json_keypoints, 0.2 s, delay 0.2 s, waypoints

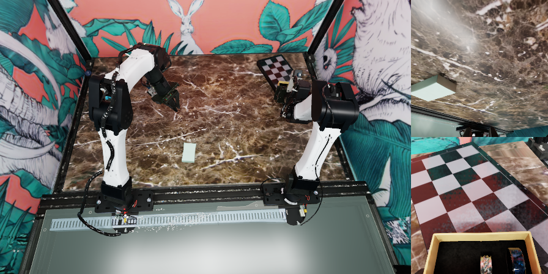R 468 -382 51, 88 -18 -44, -20 -98 0, 75. L 336 113 117, -27 -40 -88, 79 -61 3, 16. Camera -182 27 844, 47 -3 -88, -5 -100 1
{"right": {"points": [362.7, -361.0, 104.2, 477.7, -335.4, 51.3, 459.0, -429.0, 51.4]}, "left": {"points": [368.9, 160.5, 221.8, 350.1, 101.9, 117.3, 321.9, 123.5, 116.3]}}

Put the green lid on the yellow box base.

{"right": {"points": [361.8, -360.8, 105.4, 478.5, -324.9, 52.0, 455.8, -438.9, 52.3]}, "left": {"points": [378.8, 204.3, 227.3, 360.2, 145.5, 122.7, 331.0, 167.9, 121.7]}}
